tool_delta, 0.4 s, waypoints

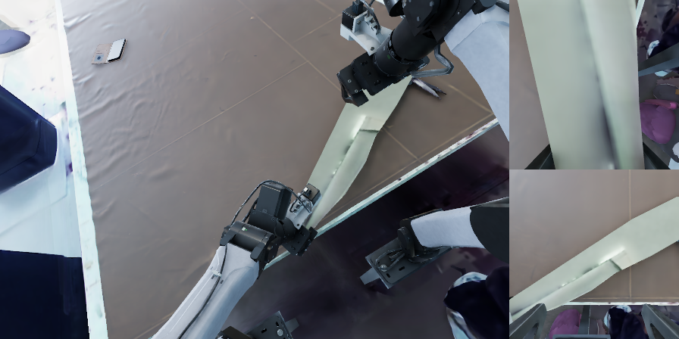R 124 393 376, -21 89 41, 88 -1 47, 92. L -43 622 169, 34 89 31, 71 -2 -70, 64. Camera 705, -22 85 47, 97 25 0

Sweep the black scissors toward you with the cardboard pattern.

R500500500 L512439509510507487460
